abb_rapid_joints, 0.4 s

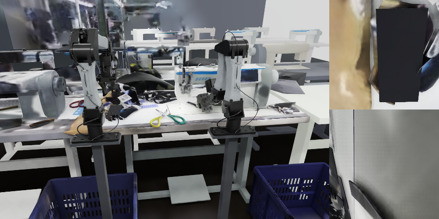R joints 12 96 11 53 -7 86, 321 -219 12, 79 30 -54, -50 -18 -84, 0. L joints -7 86 72 -73 0 -6, 264 277 138, 5 0 -100, -1 -100 0, 36. Camera -914 86 510, 92 -8 -38, -9 -100 -1
T_ROB_R: MoveAbsJ [12.1,96.5,11.2,52.8,-6.9,86.1], vmax, fine, tool0;
T_ROB_R: g_MoveTo 0.0;
T_ROB_L: MoveAbsJ [-7.0,85.9,71.5,-72.7,-0.2,-6.4], vmax, fine, tool0;
T_ROB_L: g_MoveTo 35.9;

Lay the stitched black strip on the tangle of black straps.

T_ROB_R: MoveAbsJ [11.8,98.3,11.0,52.9,-7.4,86.2], vmax, fine, tool0;
T_ROB_L: g_MoveTo 36.4;
